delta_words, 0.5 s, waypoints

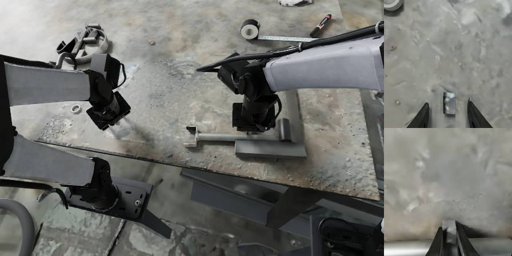R 100 557 327, 2 99 12, 99 -1 -10, 14. L -302 557 392, -27 91 31, 76 0 66, 46. Camera 574, -9 85 52, 99 11 0

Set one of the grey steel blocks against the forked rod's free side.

R right 1 near 3 tipaway 0 close 14 L right 1 tipaway 0 open 1
